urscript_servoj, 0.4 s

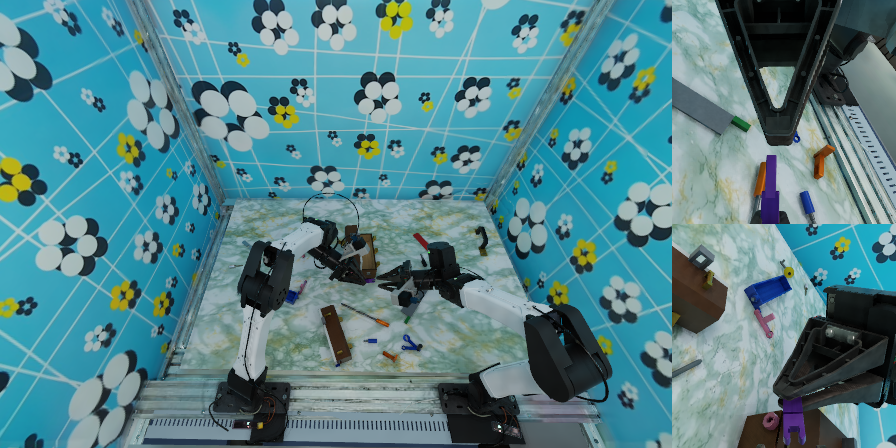R joints 21 83 41 2 -57 -94, 270 -56 157, 12 94 -33, 56 21 80, 22. L joints -25 124 95 -73 69 74, 285 0 140, -47 -81 -34, -84 29 47, 7. Camera -118 69 883, 64 1 -77, 1 -100 -1
servoj([0.3600, 1.4514, 0.7151, 0.0302, -1.0017, -1.6383]) # right
rq_move(193) # right
servoj([-0.4383, 2.1678, 1.6659, -1.2825, 1.2076, 1.2882]) # left
rq_move(235) # left

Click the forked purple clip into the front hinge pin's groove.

servoj([0.4173, 1.4881, 0.7222, 0.1140, -0.9299, -1.5755]) # right
rq_move(189) # right
servoj([-0.4383, 2.1678, 1.6659, -1.2828, 1.2098, 1.2882]) # left
rq_move(255) # left
